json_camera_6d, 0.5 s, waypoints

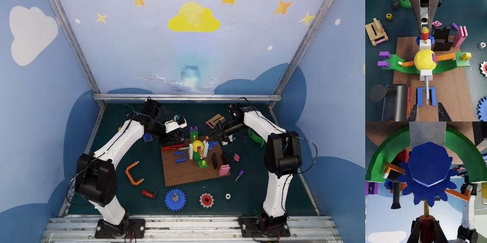R 129 82 870, -86 43 27, 18 76 -62, 15. L -23 73 816, 71 35 62, 17 76 -63, 23. Camera 879, 2 -64 -77
{"right": {"position": [0.129, 0.082, 0.870], "rotation": [0.476, 0.484, 0.734, 0.182, 0.763, -0.621], "gripper": 0.015}, "left": {"position": [-0.023, 0.073, 0.816], "rotation": [0.685, -0.550, -0.478, 0.174, 0.760, -0.626], "gripper": 0.023}}

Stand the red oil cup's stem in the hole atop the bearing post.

{"right": {"position": [0.129, 0.094, 0.884], "rotation": [0.497, 0.480, 0.723, 0.182, 0.757, -0.628], "gripper": 0.000}, "left": {"position": [-0.023, 0.073, 0.816], "rotation": [0.684, -0.551, -0.478, 0.175, 0.760, -0.626], "gripper": 0.023}}
